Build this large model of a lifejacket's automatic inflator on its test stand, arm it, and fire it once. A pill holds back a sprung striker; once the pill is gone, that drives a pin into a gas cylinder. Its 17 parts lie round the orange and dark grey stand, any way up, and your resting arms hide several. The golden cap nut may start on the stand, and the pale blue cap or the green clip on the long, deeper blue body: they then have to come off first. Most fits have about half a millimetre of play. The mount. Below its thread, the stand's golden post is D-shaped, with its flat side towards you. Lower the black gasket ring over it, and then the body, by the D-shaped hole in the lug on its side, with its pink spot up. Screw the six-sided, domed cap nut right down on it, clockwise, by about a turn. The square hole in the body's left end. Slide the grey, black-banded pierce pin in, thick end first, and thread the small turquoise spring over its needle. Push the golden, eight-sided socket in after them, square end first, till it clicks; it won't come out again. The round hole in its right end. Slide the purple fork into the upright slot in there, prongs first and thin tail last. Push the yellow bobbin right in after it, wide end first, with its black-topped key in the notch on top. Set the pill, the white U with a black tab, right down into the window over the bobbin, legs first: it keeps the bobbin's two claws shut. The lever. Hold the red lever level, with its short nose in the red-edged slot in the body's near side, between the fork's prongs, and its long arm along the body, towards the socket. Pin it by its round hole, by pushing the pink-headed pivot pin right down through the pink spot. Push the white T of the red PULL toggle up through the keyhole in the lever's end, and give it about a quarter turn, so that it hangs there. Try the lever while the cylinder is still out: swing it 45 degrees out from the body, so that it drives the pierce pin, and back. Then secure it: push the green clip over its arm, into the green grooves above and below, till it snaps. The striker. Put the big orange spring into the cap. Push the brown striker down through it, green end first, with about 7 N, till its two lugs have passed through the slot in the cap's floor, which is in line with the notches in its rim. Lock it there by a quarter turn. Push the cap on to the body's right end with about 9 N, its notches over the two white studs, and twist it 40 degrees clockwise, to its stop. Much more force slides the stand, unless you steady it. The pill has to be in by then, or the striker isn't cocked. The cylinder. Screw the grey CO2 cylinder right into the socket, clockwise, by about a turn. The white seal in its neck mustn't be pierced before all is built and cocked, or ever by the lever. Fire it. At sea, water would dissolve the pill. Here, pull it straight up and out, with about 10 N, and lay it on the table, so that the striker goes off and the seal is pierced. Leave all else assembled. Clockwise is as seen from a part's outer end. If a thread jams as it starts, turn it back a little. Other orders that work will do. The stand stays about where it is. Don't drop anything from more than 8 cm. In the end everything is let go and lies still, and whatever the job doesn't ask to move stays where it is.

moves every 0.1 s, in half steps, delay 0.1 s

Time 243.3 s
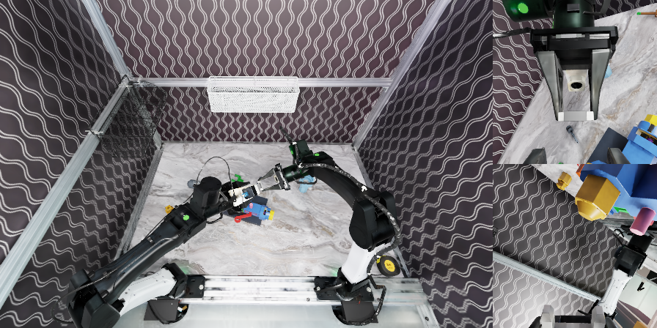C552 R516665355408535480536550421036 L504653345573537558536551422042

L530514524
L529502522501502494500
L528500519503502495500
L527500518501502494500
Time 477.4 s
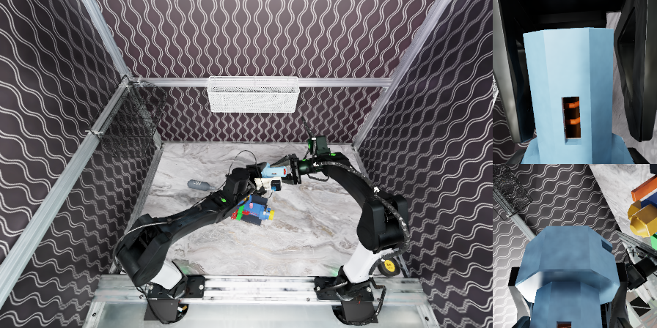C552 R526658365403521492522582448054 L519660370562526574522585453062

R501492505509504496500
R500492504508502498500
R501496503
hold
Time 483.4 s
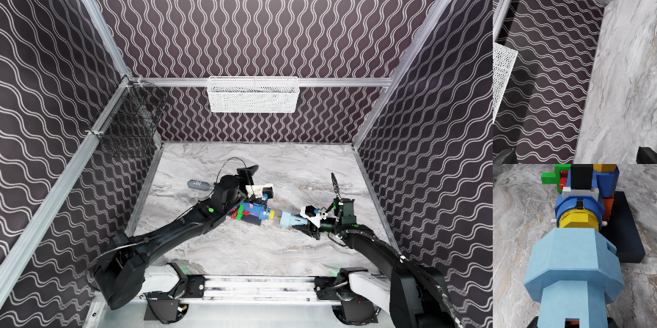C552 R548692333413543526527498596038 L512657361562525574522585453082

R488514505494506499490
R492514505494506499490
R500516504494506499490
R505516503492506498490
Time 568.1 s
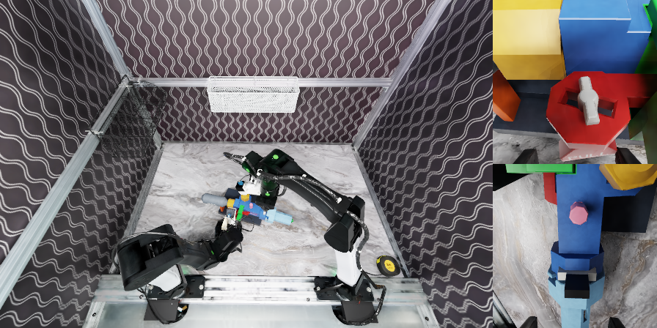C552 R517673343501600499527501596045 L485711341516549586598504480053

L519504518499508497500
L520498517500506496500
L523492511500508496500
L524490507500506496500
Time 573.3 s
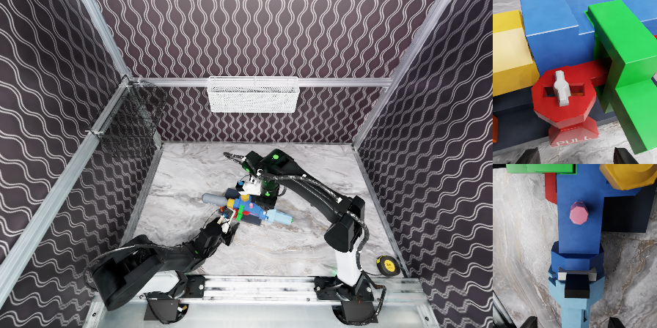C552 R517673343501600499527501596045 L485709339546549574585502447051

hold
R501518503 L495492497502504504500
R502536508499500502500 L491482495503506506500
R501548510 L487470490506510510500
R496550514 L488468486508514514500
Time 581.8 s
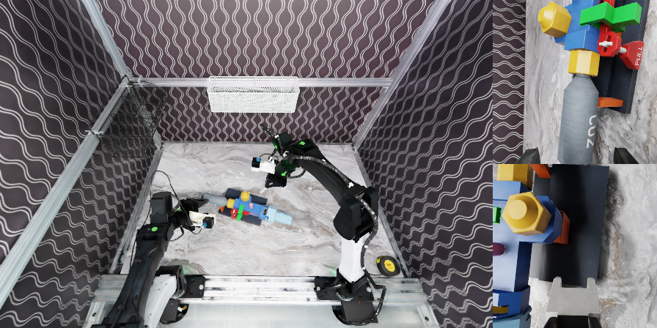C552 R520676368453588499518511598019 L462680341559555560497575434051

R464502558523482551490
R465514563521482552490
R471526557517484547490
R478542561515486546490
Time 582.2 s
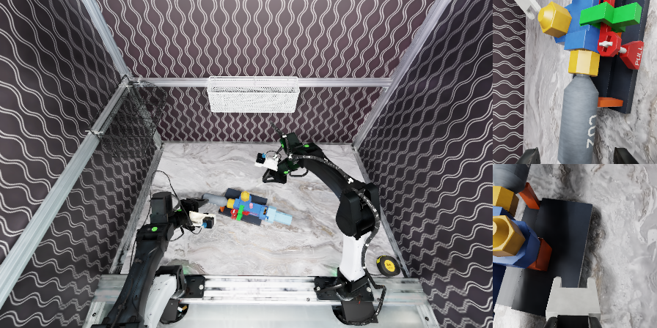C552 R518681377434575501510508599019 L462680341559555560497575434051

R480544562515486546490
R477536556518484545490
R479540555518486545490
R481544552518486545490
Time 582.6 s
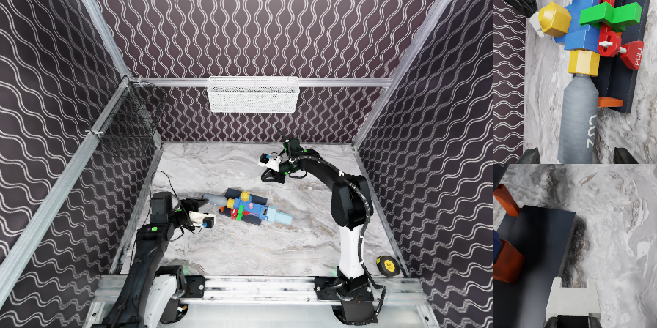C552 R517691385422563500506508599019 L462680341559555560497575434051

R482542550517486542490
R484540544516486540490
R486532536516488535490
R487516530517490531490
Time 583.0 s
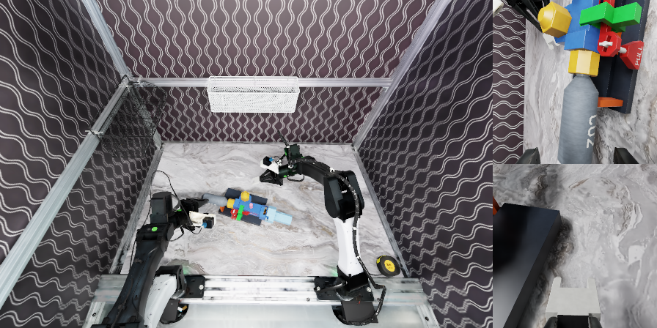C552 R517703391414551499502507600019 L462680341559555560497575434051

R489506523516490528490
R493498517512492523490
R495500513510494518490
R495502509508496514490
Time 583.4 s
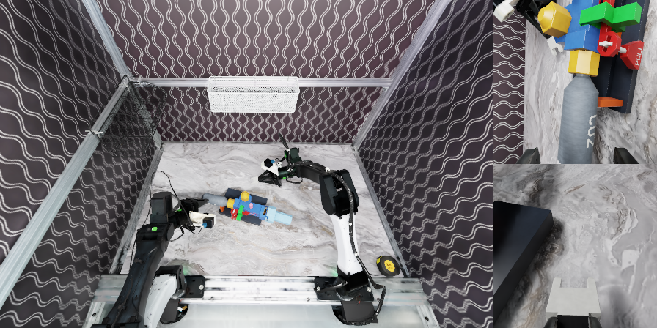C552 R516706393411545499500503600019 L462680341559555560497575434051

R496502507507496511490
R498508503504496509490
R499514502502496508490
R499514502502496508490
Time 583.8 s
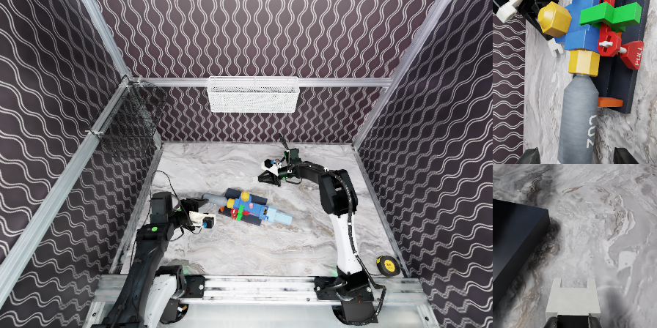C552 R516707394410544499499501600019 L462680341559555560497575434051

R498508503504496509490
R498500503506496510490
R498492503506498510490
R499490502506498510490
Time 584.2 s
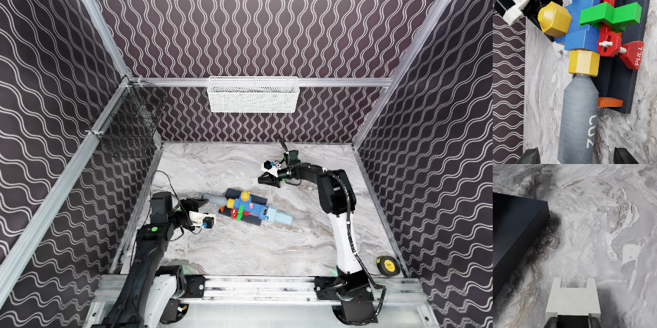C552 R515710394410543499499501600019 L462680341559555560497575434051

R500492500504498509490
R500492500502498508490
R500492500501498505490
R502494501
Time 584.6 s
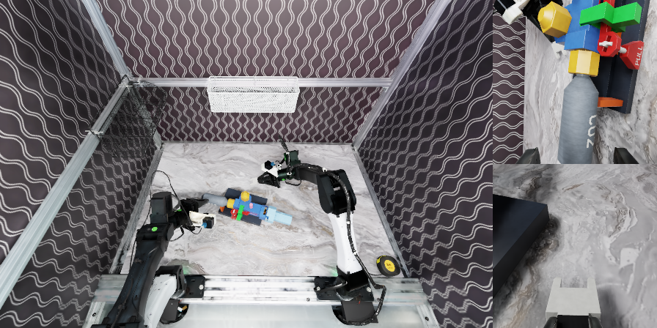C552 R515709394409541499499500600020 L462680341559555560497575434051

hold
hold
hold
hold
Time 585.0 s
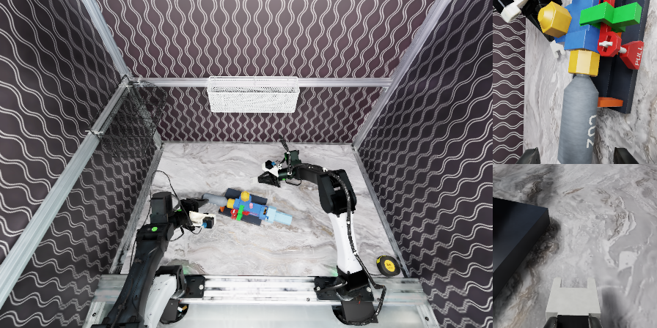C552 R515709394408540499498500600020 L462680341559555560497575434051

hold
R500506500
R500512500
R498516499
R498522499499500502490
R498524499
R498526499
R500518500
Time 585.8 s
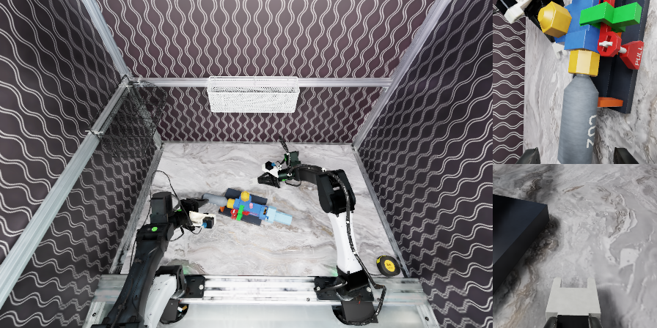C552 R515712394408539499498500600020 L462680341559555560497575434051

R500510500
R501506498
R501506498
R499506497
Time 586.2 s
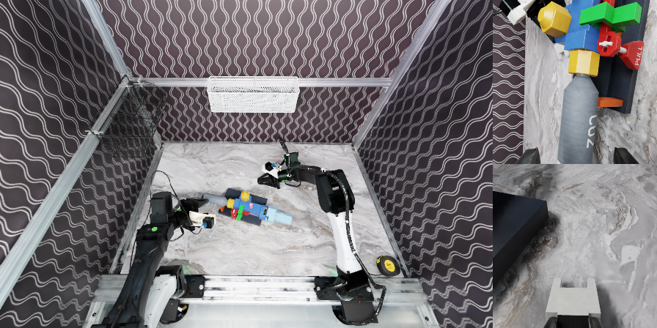C552 R515712394408539498498499600020 L462680341559555560497575434051

R500506500
R500504500
hold
hold
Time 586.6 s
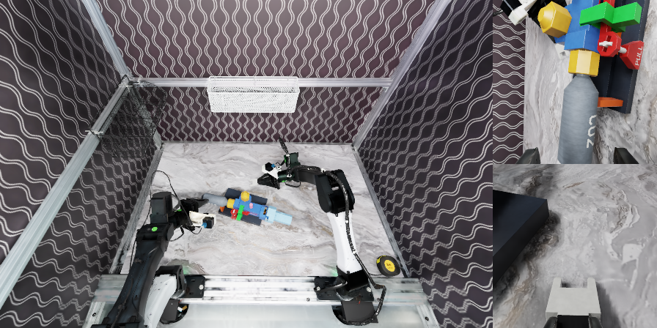C552 R515713394408539498498500600020 L462680341559555560497575434051

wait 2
R500500500500500500523
R500500500500500500523
R526484499500500500520
R551468495
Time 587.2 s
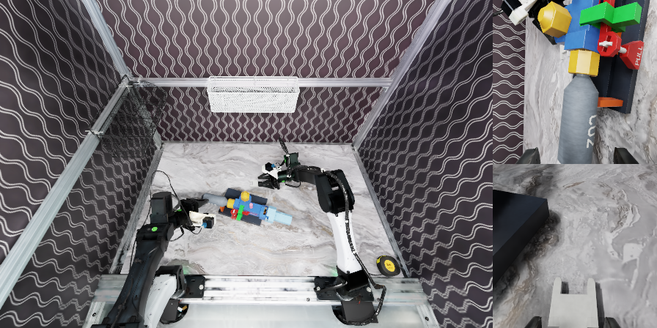C552 R516713394408539498498500600040 L462680341559555560497575434051

R561432480
R554392464
R531364455507496500500
R516352456511494502500
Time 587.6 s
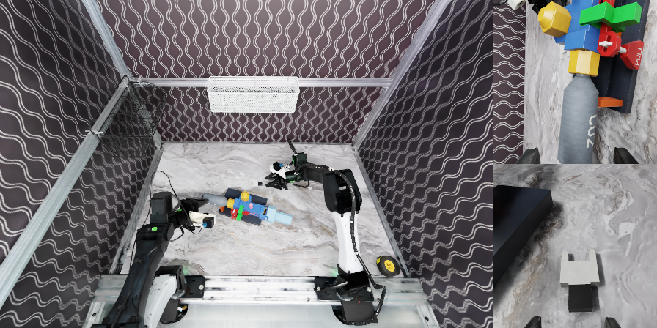C552 R526706392408540500502504600040 L462680341559555560497575434051

R504394465509494501500
R503446472
R500480477
R499488481
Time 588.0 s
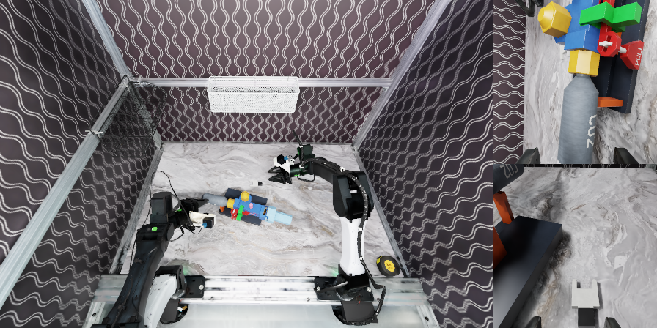C552 R526695390408539500500501600040 L462680341559555560497575434051

R497484485
R498482487
R499482490
R499480495
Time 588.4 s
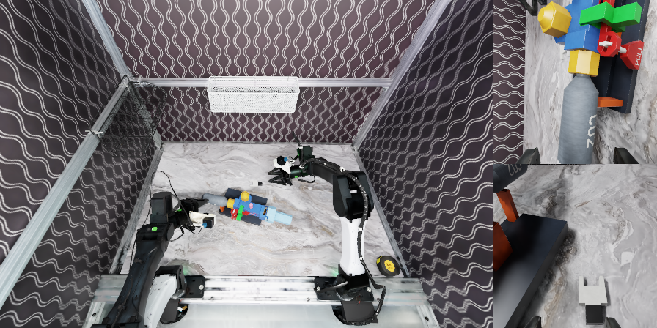C552 R527695389408540498499503600040 L462680341559555560497575434051

R498480499
R497488501
hold
hold
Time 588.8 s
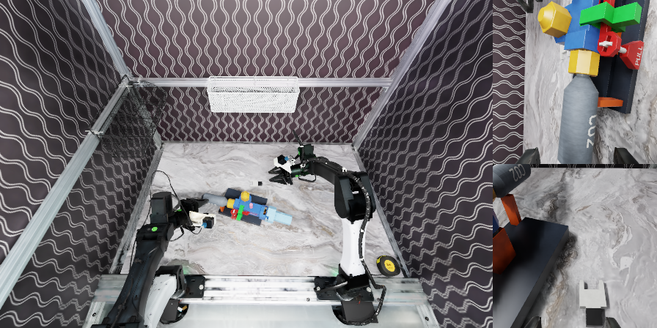C552 R527692388408539499499500600040 L462680341559555560497575434051

hold
hold
hold
hold
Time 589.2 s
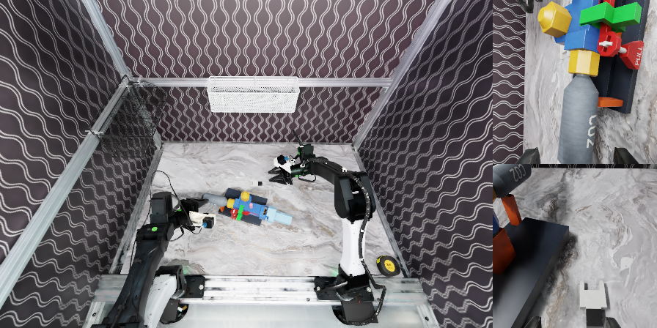C552 R527692388408539499499500600040 L462680341559555560497575434051

hold
hold
hold
hold
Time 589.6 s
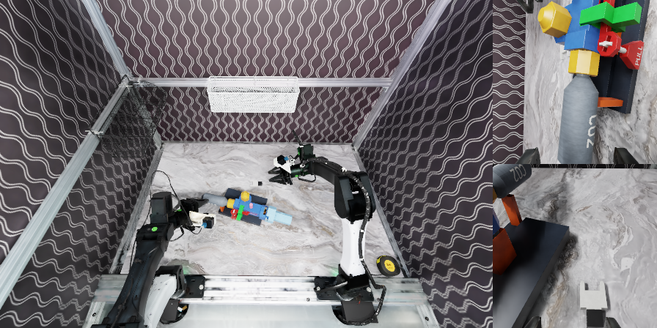C552 R526692388408539499499500600040 L462680341559555560497575434051

hold
hold
hold
hold
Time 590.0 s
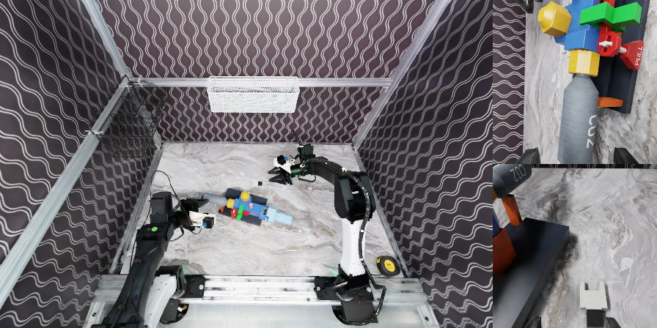C552 R526692388408539499499500600040 L462680341559555560497575434051

done
